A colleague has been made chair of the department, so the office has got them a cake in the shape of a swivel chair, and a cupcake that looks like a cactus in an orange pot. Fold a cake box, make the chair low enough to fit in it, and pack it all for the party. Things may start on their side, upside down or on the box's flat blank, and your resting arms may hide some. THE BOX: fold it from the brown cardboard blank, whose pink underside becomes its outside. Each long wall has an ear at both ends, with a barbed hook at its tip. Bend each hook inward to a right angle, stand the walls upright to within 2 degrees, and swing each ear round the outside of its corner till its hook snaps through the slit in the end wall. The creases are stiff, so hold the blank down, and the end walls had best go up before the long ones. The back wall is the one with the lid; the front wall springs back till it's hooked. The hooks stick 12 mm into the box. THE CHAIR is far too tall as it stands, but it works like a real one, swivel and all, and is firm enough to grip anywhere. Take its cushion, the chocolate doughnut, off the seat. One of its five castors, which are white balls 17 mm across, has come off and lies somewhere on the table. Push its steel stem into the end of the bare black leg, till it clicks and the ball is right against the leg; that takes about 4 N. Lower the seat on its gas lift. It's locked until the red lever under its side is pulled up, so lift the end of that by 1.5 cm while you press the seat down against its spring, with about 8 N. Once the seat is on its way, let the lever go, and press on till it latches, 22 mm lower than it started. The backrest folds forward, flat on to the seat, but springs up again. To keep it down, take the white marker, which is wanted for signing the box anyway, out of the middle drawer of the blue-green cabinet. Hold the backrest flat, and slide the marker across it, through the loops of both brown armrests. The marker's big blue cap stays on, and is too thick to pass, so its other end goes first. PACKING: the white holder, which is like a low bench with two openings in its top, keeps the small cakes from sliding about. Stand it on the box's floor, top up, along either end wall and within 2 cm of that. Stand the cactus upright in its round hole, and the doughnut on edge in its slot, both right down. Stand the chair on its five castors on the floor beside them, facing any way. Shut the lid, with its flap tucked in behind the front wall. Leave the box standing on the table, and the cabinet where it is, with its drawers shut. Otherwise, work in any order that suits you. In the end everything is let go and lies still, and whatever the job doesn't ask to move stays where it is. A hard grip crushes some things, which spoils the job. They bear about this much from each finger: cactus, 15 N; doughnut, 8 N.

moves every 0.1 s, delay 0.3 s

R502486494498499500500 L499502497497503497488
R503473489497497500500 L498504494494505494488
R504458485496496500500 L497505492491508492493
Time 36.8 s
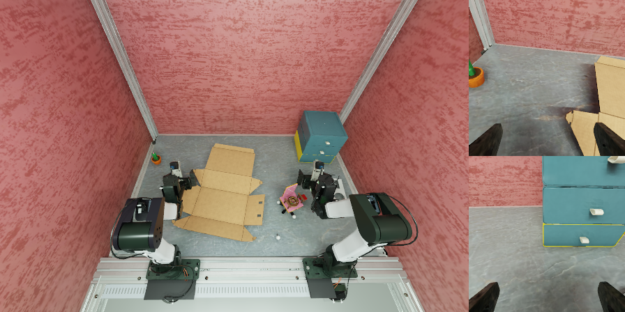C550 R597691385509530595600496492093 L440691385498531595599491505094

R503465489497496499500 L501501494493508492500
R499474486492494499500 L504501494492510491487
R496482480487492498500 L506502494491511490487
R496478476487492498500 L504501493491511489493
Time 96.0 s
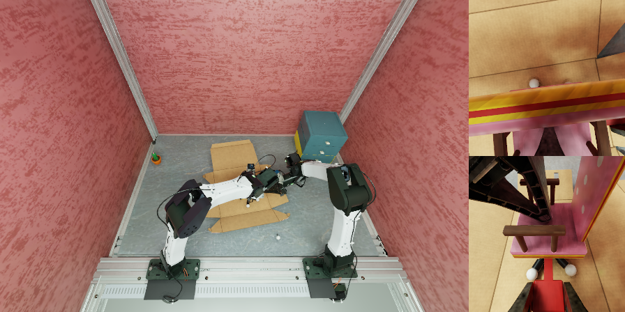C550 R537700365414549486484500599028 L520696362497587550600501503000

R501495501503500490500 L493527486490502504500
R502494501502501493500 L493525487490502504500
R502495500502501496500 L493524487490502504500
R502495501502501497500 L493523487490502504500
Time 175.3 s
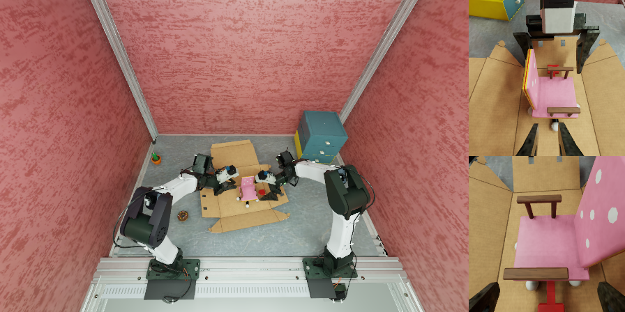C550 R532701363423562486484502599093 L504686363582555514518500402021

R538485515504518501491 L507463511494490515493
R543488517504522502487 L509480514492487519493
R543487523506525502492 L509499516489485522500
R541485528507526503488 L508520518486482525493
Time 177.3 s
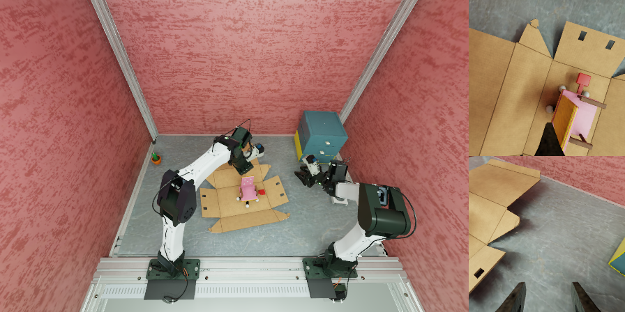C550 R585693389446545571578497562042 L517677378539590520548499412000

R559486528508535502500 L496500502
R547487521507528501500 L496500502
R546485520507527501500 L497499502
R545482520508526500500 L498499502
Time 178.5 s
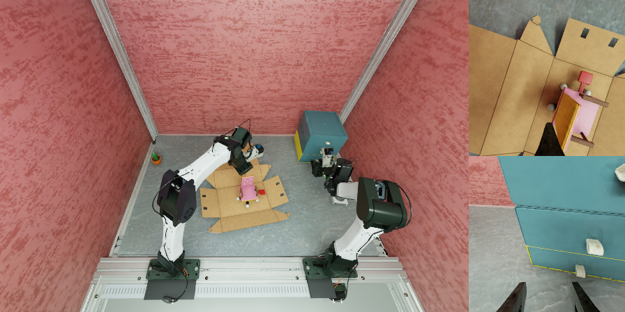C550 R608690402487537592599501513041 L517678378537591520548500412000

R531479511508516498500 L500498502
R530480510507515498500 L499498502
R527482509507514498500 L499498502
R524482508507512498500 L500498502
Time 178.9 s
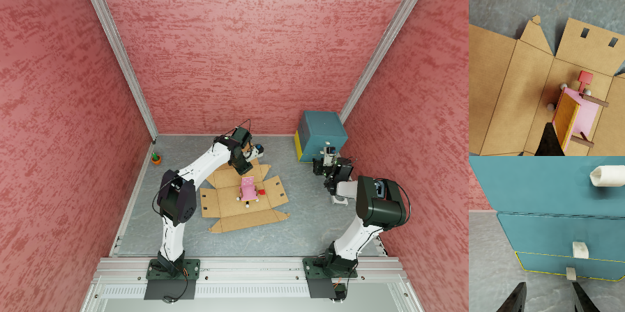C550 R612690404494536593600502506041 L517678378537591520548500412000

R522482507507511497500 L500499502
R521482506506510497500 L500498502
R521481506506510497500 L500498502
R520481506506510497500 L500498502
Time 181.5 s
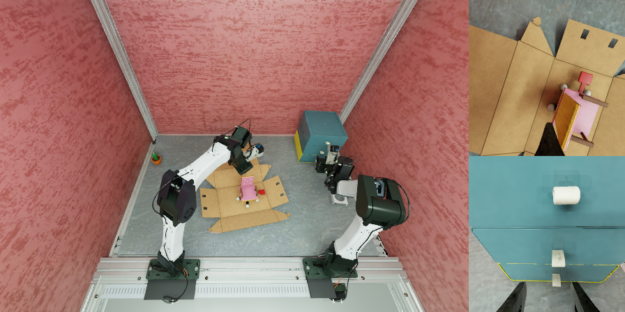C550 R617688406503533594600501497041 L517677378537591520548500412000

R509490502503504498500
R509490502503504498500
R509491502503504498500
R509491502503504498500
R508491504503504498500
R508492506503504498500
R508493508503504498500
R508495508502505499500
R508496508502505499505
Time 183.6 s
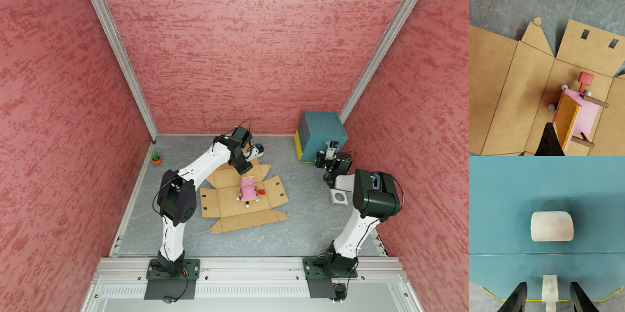C550 R619688413505532595600501494040 L517677378537591521548500413000

R503495503502503499500
R503494503502503499500
R504494503502503499500
R504494503502503498500
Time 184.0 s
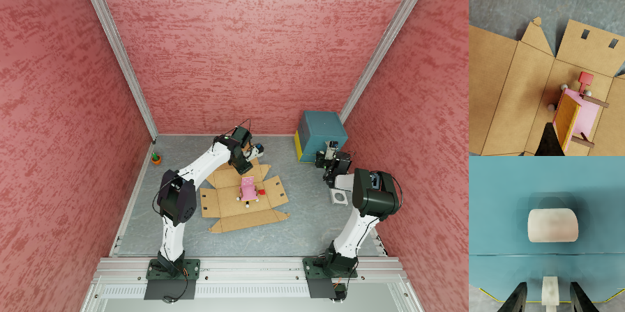C550 R619689414505532595600501494040 L517677378537591521548500413000

R503494503502503498500
R503494503502503499500
R503494503502503499500
R503494503502503498500
R504494503502503498500
R504494503502503498500
R504494503502503498500
R504494503502503499500
R504494503502503499500
R503495503502503499500
R502496502502503499500
R502496502
R502496502
R503497501
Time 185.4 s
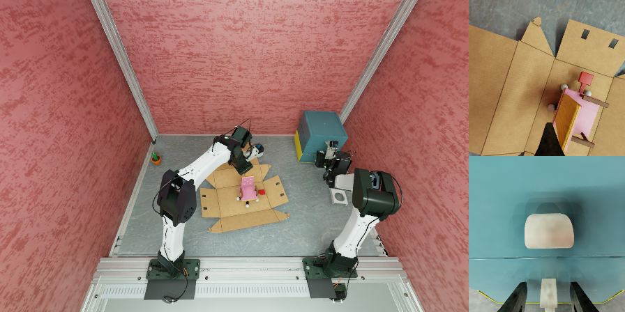C550 R620689414506532595600501493040 L517677378537591521548500413000

R502497501
R502498501
R501498501
hold
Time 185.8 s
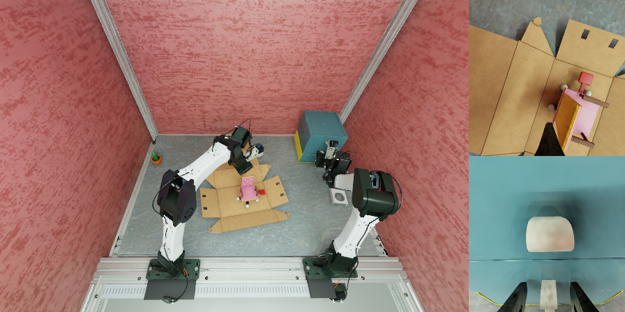C550 R620688414507531595600500493040 L517677378537591521548500413000

R501499501500501500468
R501499501500501500468
R501499501500501500483
R501499501500501500494
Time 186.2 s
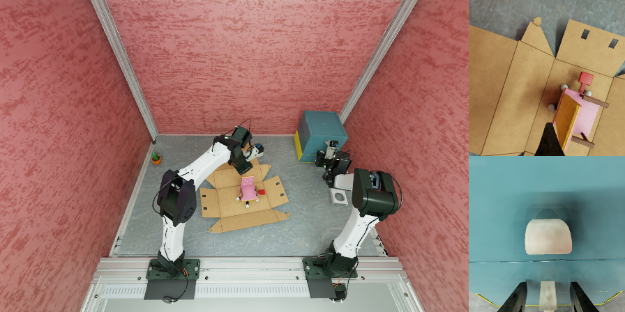C550 R620688415507531595600500492033 L517677378537591521548500413000

R501499501500501500494
R501499501500501500494
hold
hold
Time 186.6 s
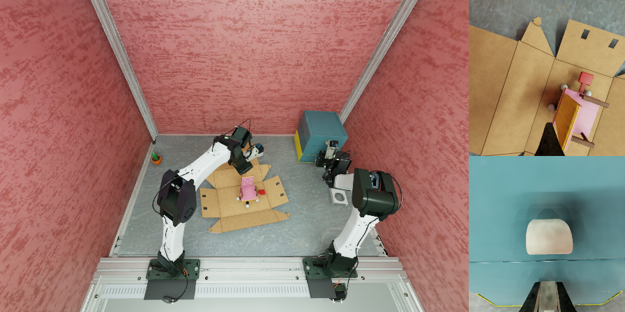C550 R620688415507531595600500492014 L517677378537591521548500413000

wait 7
R501500487
R501500475
R500501463
R497501456
R497501455
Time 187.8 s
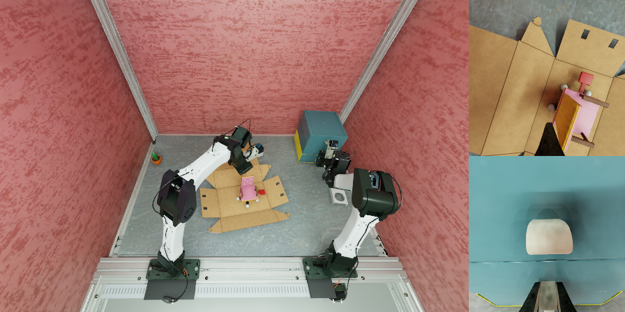C550 R620688415508531595600500492014 L517677378537591521548500413000

R497501455
R497501455
R497501455
R498500468
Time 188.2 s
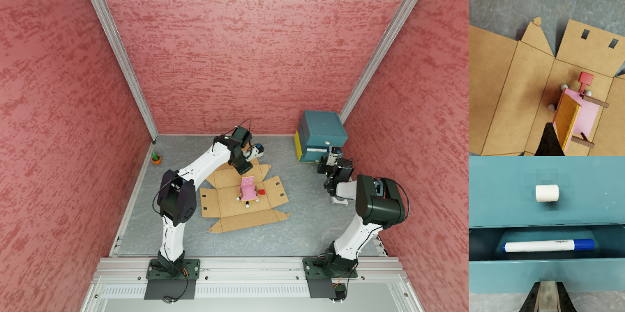C550 R619688405508530595600500491014 L517677378537591521548500413000

R498500470
R499501472
R498501469
R499500477
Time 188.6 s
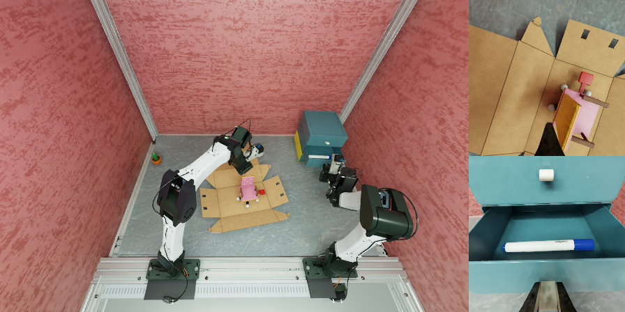C550 R618688392508530595600500491014 L517677378537591521548500413000

R499500480
R499500481
R498501480
R498501481
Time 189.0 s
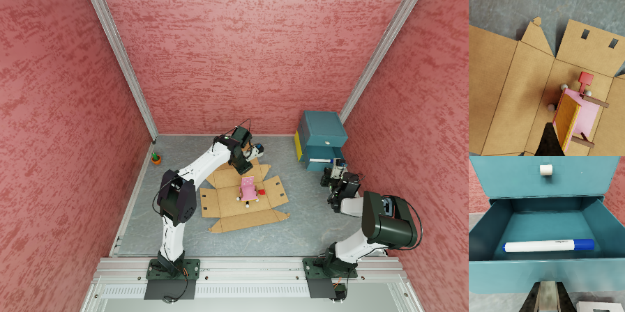C550 R618688387508531595600500491014 L517677378537591521548500413000

R499500482
R499500482
R498500482
R498500485
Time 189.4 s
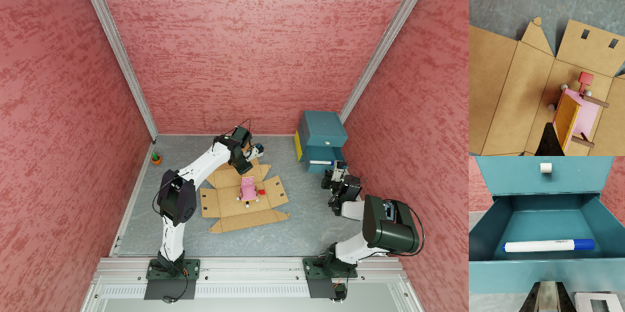C550 R617688383508531595600500491014 L517677378537591520548500413000

R499500488
R499500491
R499500492
R499500492
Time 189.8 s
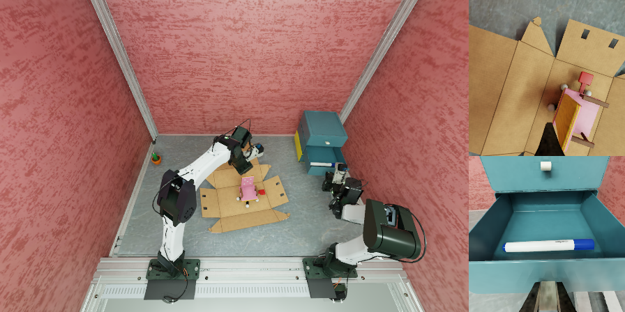C550 R617688380508531595600500491014 L517677378537591520548500413000

R499500491
R499500492
R499500492
R499500492
R499500492
R499500492
R499500493
R499500496
R499500498
hold
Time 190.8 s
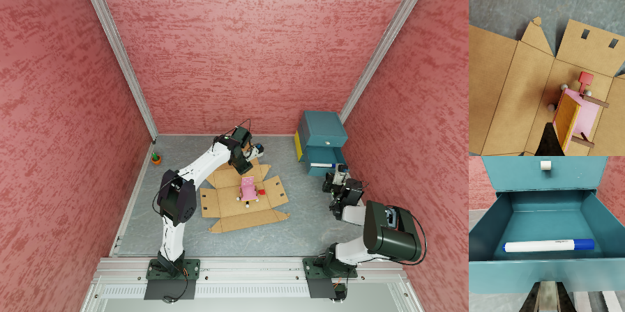C550 R617688379508531595600500491014 L517677378537591520548500413000

hold
R500500499500500499514
R500500499500500499506
hold
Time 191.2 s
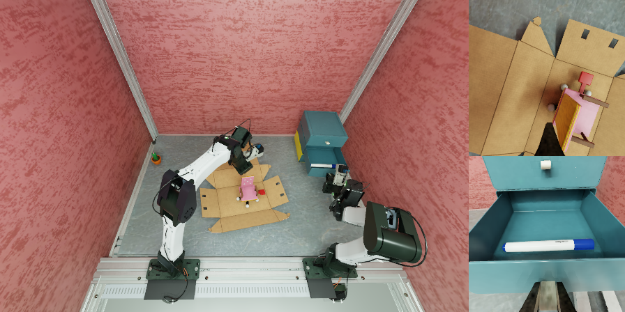C550 R617688378508531595600500491014 L517677378537591520548500413000

R498501499
R498502499
R498502499
R498503499
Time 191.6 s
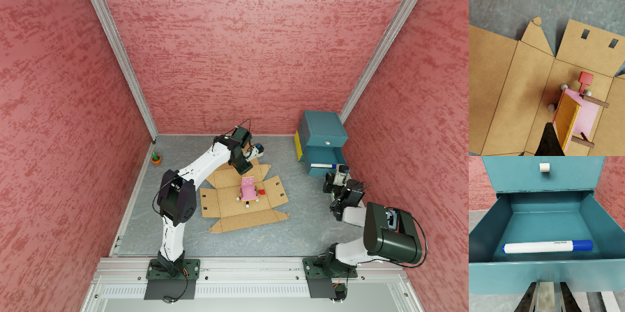C550 R618687378508530595600500491020 L517677378537591520548500413000

R498503499499499500513
R498502499499499500513
R498502499499499500508
R498502500
R498504499
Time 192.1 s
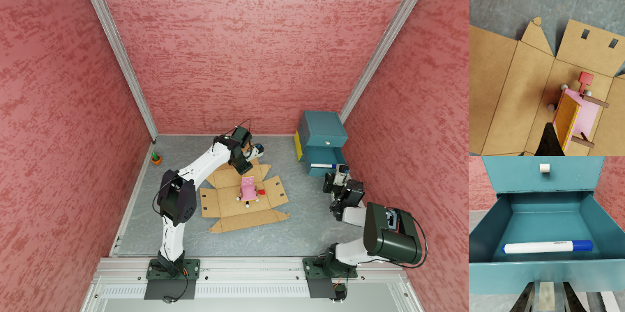C550 R618687378509530595600500491029 L517677378537591520548500413000

R498504499
R498493496
R498482492
R498472490498498499500
R497471490496497498500
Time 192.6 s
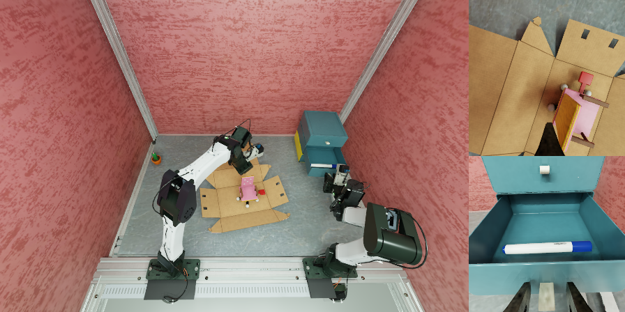C550 R618687378509529595600500491033 L517677378537591520548500413000

R496475495490491494500
R494478497484486490500
R495489501481483488500
R493500502480481488500
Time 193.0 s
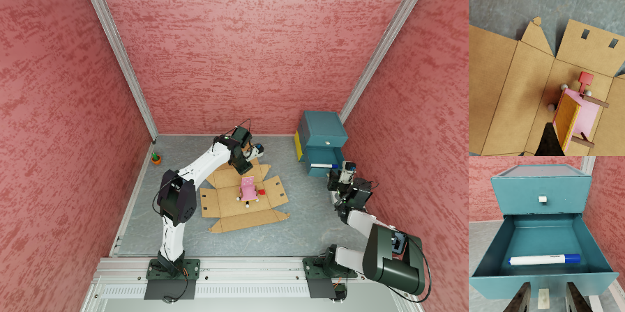C550 R618674375510525596599498490033 L517677378537591520548500413000

R491511501479480488500
R491514502480480489500
R492512503482481489500
R494510504484481489500
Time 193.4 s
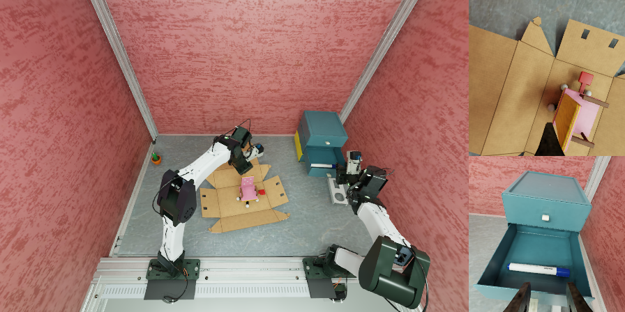C550 R620664376505532595599486500033 L517677378537591520548500413000

R495510505485481489500
R496510505485481489500
R496510506484480489500
R496510506484480488500
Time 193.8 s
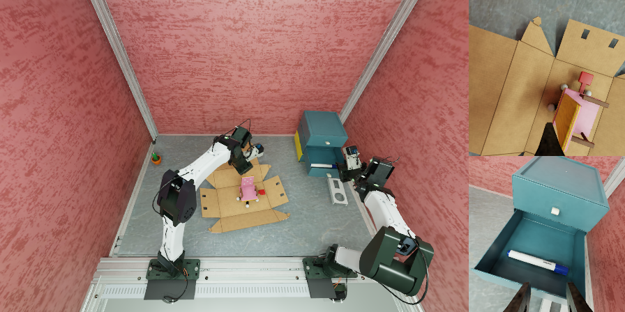C550 R621664379495547588595475518033 L517677378537591520548500413000

R496511507484479488500
R495513506483478487500
R496513505482477487500
R496513505482477487500
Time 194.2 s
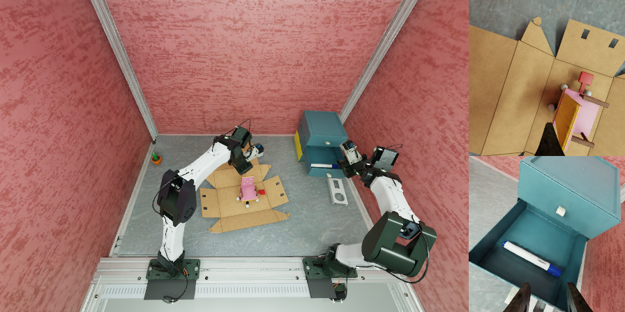C550 R623663383490558581587466535033 L517677378537591520548500413000

R498515503481478486500
R498516502480478486500
R497517501480478486500
R496518501480478486500
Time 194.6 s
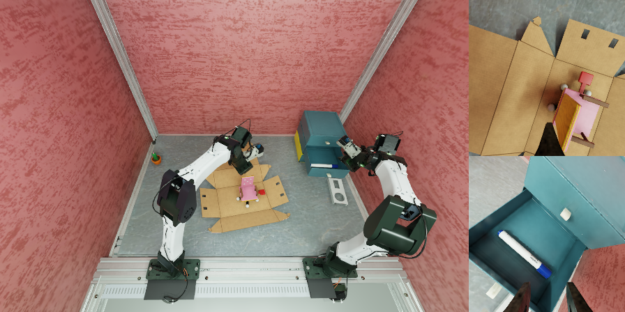C550 R625663387486569571574460554033 L517677378537591520548500413000

R495519498480480487500
R496520497480481488500
R496520496481482489500
R496520496481482490500
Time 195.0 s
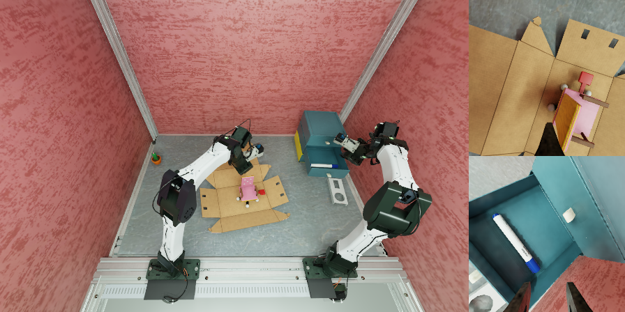C550 R628663391487579560558457569033 L517677378537591520548500413000

R496522495482483491500
R495523494482484491500
R495525493482484491500
R495524494482484491500
